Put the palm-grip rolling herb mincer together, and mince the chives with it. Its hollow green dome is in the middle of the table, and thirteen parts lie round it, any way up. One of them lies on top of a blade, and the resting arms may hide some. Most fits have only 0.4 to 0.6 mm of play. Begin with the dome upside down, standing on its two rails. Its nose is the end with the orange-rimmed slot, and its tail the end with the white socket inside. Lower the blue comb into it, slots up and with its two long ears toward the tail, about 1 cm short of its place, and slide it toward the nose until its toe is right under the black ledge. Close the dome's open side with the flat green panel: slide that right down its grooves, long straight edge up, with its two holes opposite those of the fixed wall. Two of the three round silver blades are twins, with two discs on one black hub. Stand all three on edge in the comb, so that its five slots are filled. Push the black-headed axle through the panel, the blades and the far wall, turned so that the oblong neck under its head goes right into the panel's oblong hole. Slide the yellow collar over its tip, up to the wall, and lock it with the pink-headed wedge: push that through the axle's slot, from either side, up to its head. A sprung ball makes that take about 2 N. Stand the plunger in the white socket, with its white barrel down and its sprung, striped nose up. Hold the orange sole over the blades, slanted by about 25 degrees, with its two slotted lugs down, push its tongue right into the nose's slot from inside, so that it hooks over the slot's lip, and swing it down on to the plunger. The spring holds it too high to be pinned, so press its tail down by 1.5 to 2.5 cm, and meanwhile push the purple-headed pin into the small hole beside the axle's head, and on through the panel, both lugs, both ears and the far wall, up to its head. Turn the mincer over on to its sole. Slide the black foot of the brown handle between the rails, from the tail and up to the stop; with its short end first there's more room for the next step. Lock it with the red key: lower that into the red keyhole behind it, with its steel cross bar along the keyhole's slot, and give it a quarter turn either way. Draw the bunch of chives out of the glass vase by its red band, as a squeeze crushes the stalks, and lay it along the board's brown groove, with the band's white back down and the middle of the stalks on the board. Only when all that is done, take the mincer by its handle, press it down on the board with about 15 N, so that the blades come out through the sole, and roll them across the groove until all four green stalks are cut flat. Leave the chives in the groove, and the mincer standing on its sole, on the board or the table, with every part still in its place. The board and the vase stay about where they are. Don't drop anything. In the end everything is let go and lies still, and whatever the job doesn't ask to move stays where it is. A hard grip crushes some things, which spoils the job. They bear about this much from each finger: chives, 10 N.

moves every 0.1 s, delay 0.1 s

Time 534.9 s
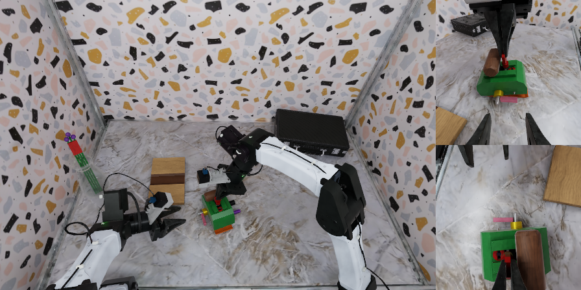C548 R504681354454586478469508595005 L479682340587532537540497408039

R503510488493495500495
R504512488492497499495
R504514489492498499495
R504513490492499498495
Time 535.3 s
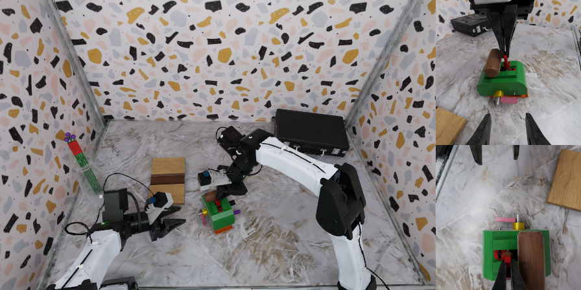C548 R505681353454586476465507593005 L479682340587532537540497408039

R504512491493499498495
R504512491493499498495
R504512491493499498495
R504512491493499498495
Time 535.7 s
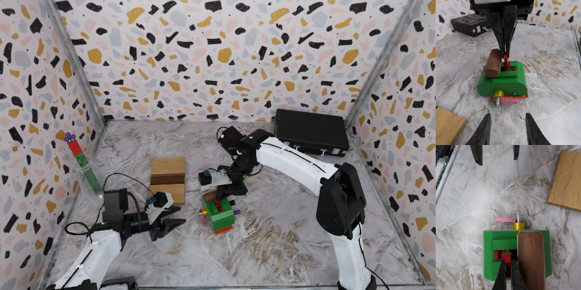C548 R505681353453585476465508593005 L479682340587532537540497408039

R504512491494499497495
R504512491494499497495
R504512492495499497495
R504511492495499497495
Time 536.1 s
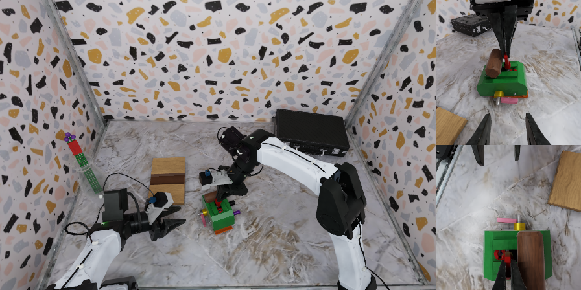C548 R505681352453584474465509593005 L479682340587532537540497408039

R503511493496499496495
R503511494496499496495
R503511494496499496495
R503511494496499496495
R503511494496499496495
R503511494496500496495
R503511494496500496495
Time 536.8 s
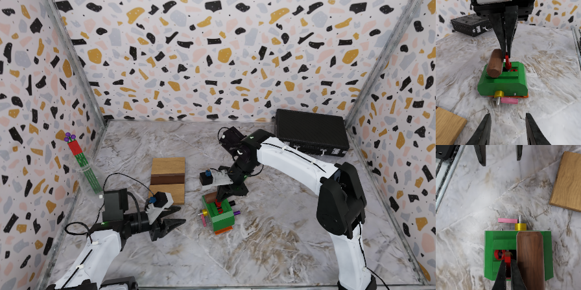C548 R505681352452584473464509593005 L479682340587532537540497408039

R503510494496500496495
R503510495497500496495
R502510496497500496495
R502509496498500496495
R502509497498500497495
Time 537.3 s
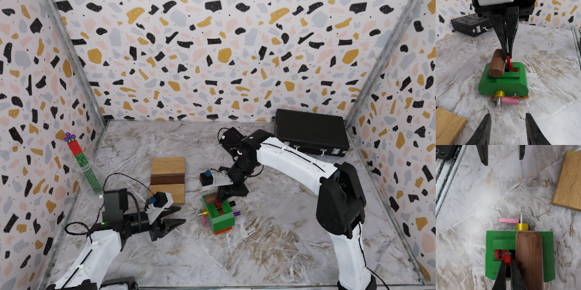C548 R505682351453584472464511593005 L479682340587532537540497408039

R502509497498500497495
R502509497499500497495
R502509497498500497495
R502509497498500497495
R502509498499500497495
R502509498499500497495
R502509498499500497495
R502509498499500497495
R501501500499500498495
R501492502500500499495
R501488502
R501484503
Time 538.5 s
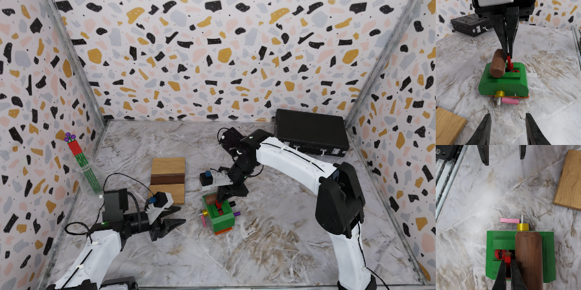C548 R505682351453584471464512593005 L479682340587532537540497408039

R501480503
R501478503
R500479504
R499479505504500503495
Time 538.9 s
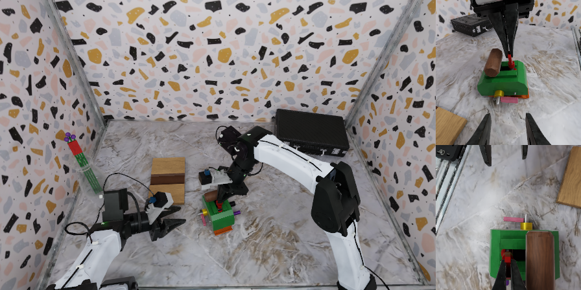C548 R506681351456584468464516592005 L479682340587532537540497408039

R499481506504500504495
R499482507505500504495
R498481507505501504495
R498481507505501504495
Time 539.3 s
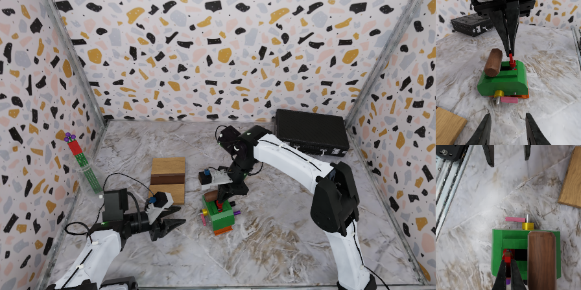C548 R506680350457584468464517592005 L479682340587532537540497408039

R498482507505501504495
R498484506504501504495
R499487504503500503495
R499489502503500502495
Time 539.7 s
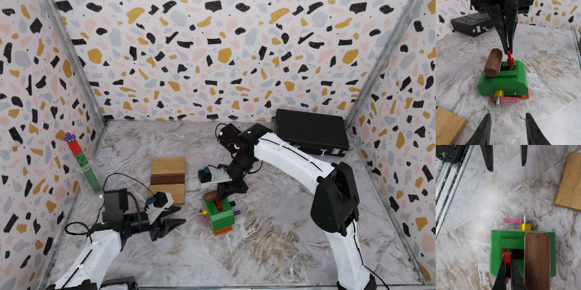C548 R505678351455584469463515592005 L479682340587532537540497408039

R500491502502500502495
R501494501
R501497501
hold
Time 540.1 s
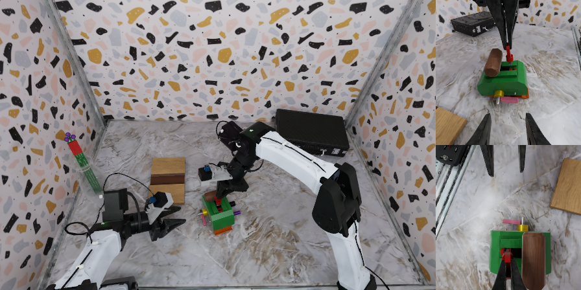C548 R505676352454584471463512592005 L479682340587532537540497408039

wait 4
R499503498500501500495
R499506496499502499495
R499507496499503499495
R500510495498503498495
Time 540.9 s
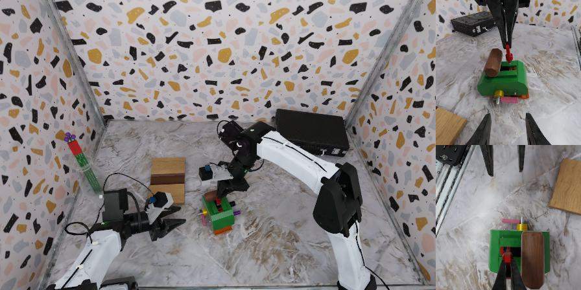C548 R505676352454584471463512592005 L479682340587532537540497408039

R500511495498504497495
R500510496498504498495
R500508497499503498495
R499506498
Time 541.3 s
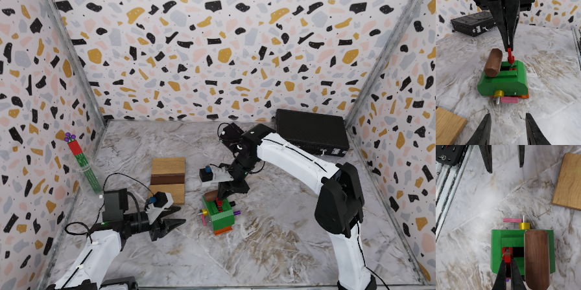C548 R506677351454584471466514593005 L479682340587532537540497409039

R499505498
R499505498
R500505497
R500504497
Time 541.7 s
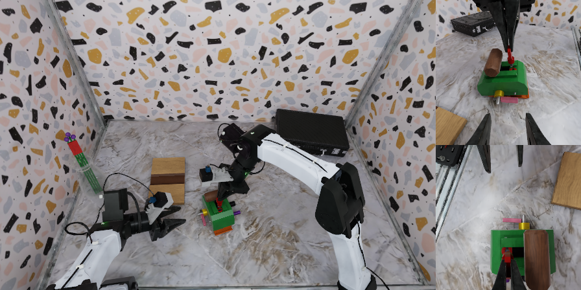C548 R506678351454584471467514593005 L479682340587532537540497409039

R500503498
hold
hold
hold
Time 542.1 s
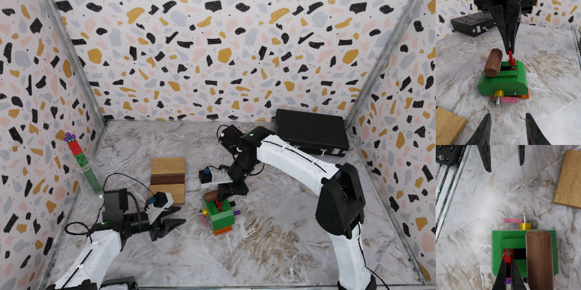C548 R505679351454584471468514594005 L479682340587532537540497409039

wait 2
R500503500
R500505499
R499507499501499500495
R499507500
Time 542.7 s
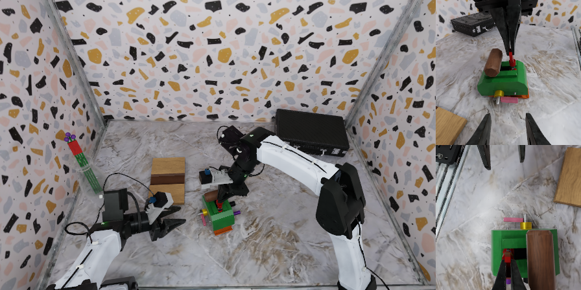C548 R506680350455584471468515594005 L479682340587532537540497409039

R498504500
R498502501
hold
hold
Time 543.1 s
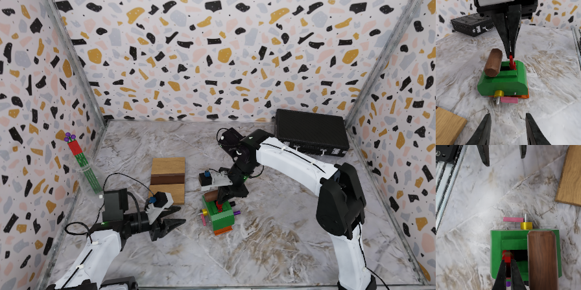C548 R506681350455585472468514594005 L479682340587532537540497409039

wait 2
R500501501
R500502502500500501495
R500503501
R501505501
R501506500
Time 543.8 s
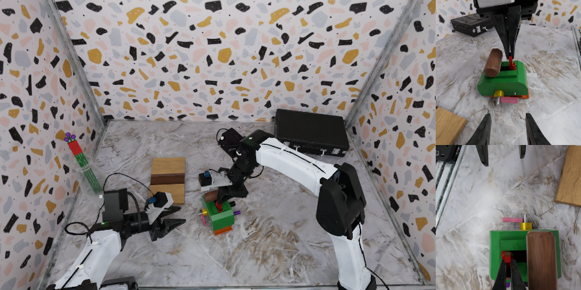C548 R505682350455585472468513594005 L479682340587532537540497409039

R500506500
R500505500
R499504499
R499502500
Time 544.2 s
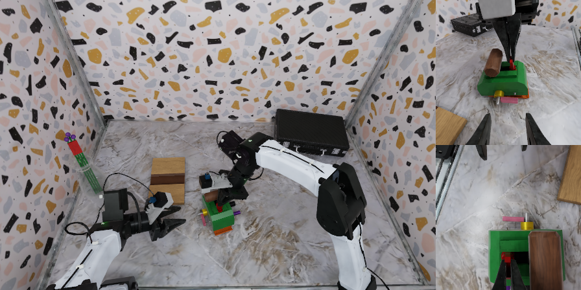C548 R506684350455585472468513594005 L479682340587532537540497409039

R499502500
R499502500
R500502500
R500502500
R499502500
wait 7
R500502500498506498495
R499503500498512497495
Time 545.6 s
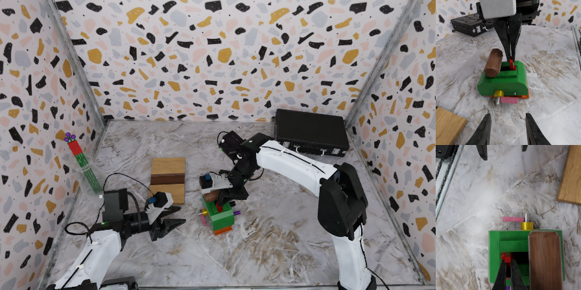C548 R506684350454584472468513594005 L479682340587532537540497409039

R500503500499518496495
R499501502501523495495
R499501503502526494495
R499501503502527494495
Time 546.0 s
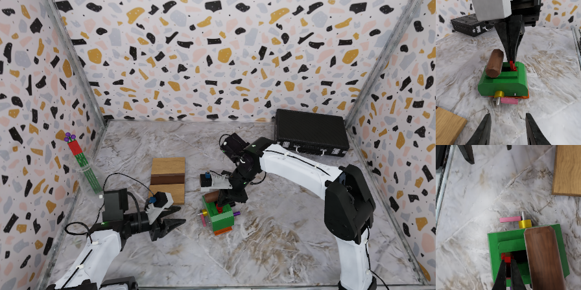C548 R506685350451585481487515598005 L479682340587532537540497409039

R499501503502528494495
R499501503501529495495
R499501503501530495495
R500501503501530495495
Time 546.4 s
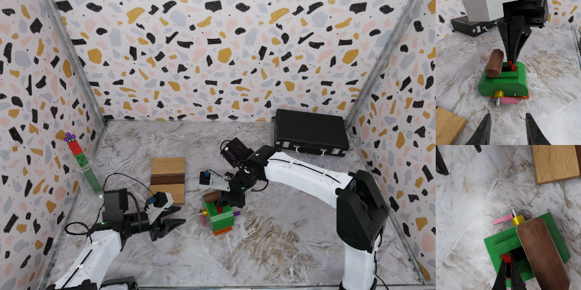C548 R506685350452587493509513599005 L479682340587532537540497409039

R500501502501529495495
R501502502501529495495
R501501502500522496495
R501501502500514497495
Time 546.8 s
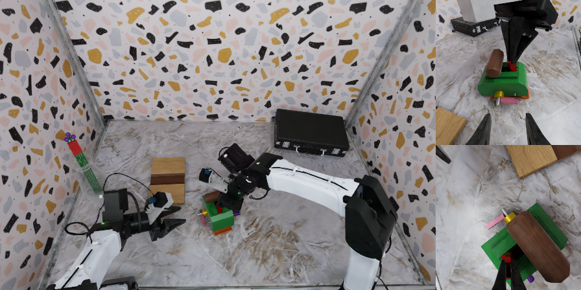C548 R506685350455589506535511593005 L479682340587532537540497409039

R501501502500508498495
R501501501501505498495
R501501501501503498495
hold
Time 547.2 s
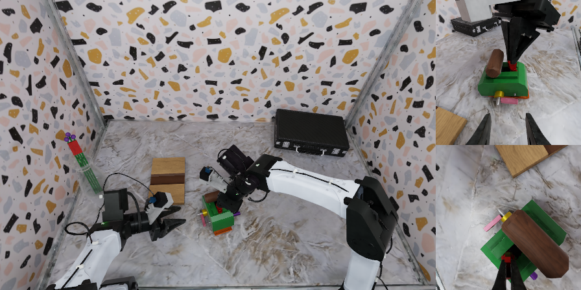C548 R506685350457590509543511590005 L479682340587532537540497409039

hold
hold
hold
hold
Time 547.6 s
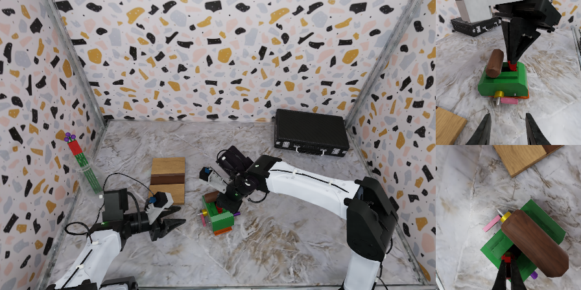C548 R506685350458590510544510589005 L479682340587532537540497409039

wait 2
R501502500501505500495
R500502499502509500495
R501502499502517499495
R501502501502523498495
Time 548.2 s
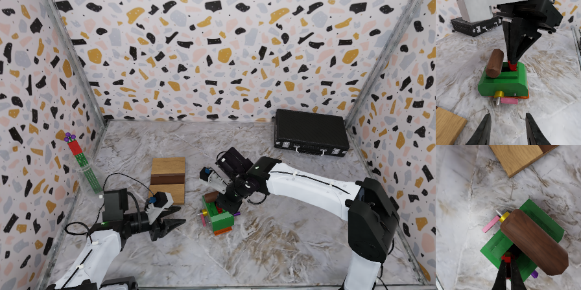C548 R506685350459590514548509587005 L479682340587532537540497409039

R501502501501527498495
R501502501500529498495
R502502501500530498495
R501502502500530498495
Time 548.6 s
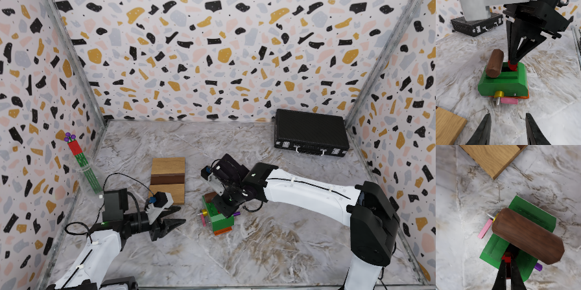C548 R506685350467591526568504573005 L479682340587532537540497409039

R501502502500530497495
R501502502499530497495
R501502502499530497495
R502502501499530497495
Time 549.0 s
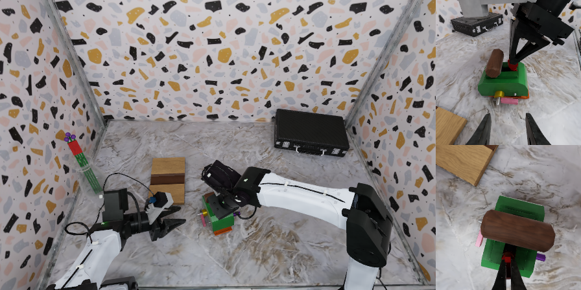C548 R507684350480591536587500548005 L479682340587532537540497409039

R501502501499522498495
R501503500499514499495
R500503500499507500495
R500502500499503500495
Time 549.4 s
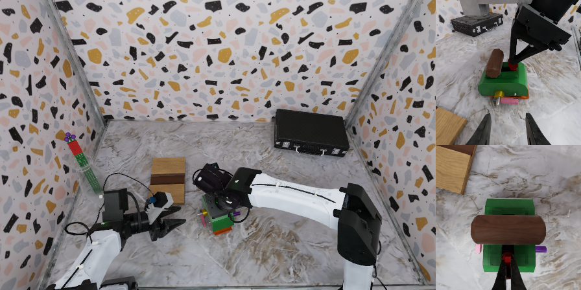C548 R507684351487591539594499533005 L479682340587532537540497409039

R499502500
R499502500
R499502500
R499502500
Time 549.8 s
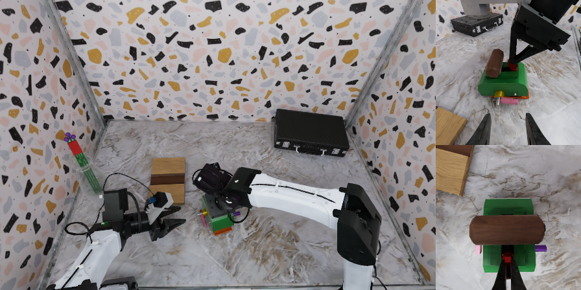C548 R507684351488591539595499531005 L479682340587532537540497409039

R499502500
R499502500
hold
hold
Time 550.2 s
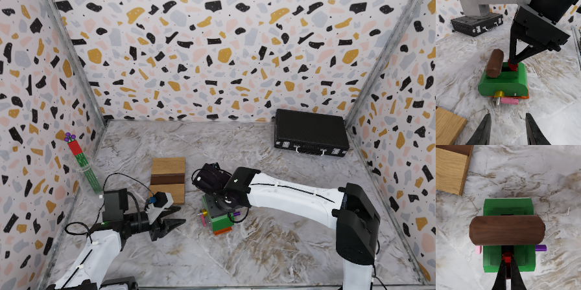C548 R507684351488591539595499531005 L479682340587532537540497409039

hold
R499502500500500500524
R499501500500500500524
R499501500500500500517
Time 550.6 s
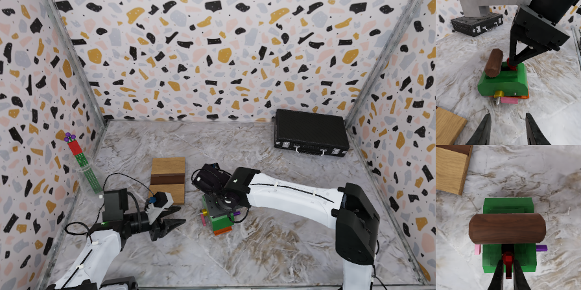C548 R507685350489592539595498531019 L479682340587532537540497409039

R500496501
R500494502
R500494502
R500494502
R500494502
R500494501
R500494501
R499494501
R499494501
R499495500
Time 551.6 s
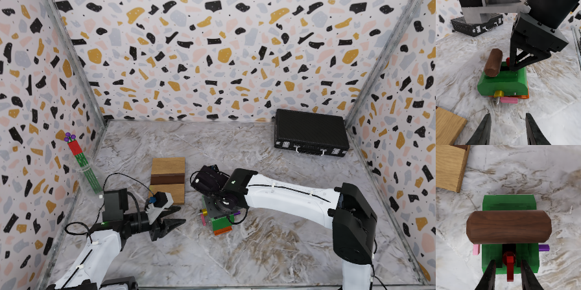C548 R507686350489592538595498532028 L479682340587532537540497409039

R499496500
R499498500
hold
hold
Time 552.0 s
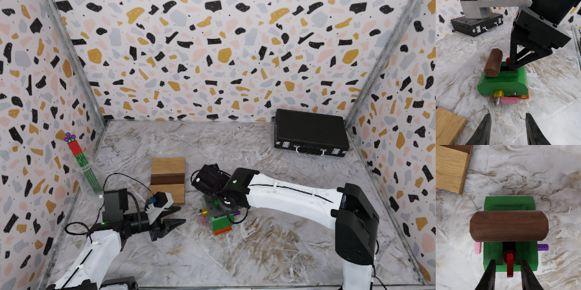C548 R507685350488591539595499532028 L479682340587532537540497409039

hold
R501490496 L491493502501500502510
R503479492 L482485503501500504510
R505470489 L470464502503500506505
R506464486 L465449495503502506500
R506475488 L463447487496501508500
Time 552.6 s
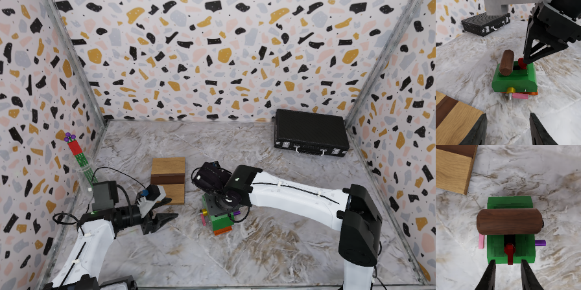C548 R507679349487591539595500531028 L470674344583536543545504411048

R507489492 L465453481487499509500
R507501495499500496500 L467472482477493512500
R506505497499500496500 L466488486470487515500
R504504497499500497500 L464501494469480517500
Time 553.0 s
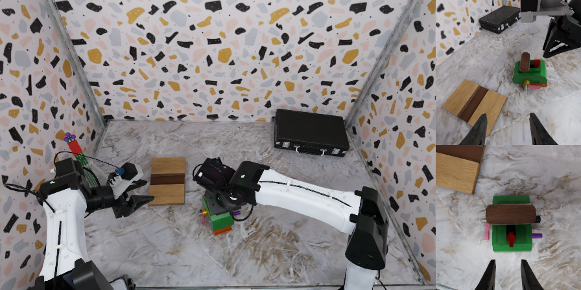C548 R507674347486591539595501531028 L455656347572550547551507414048

R503504498 L460506502470474517500
R502503499 L455505511475468516500
R501503500 L452501517479464516500
R501503500 L449494523485461514500
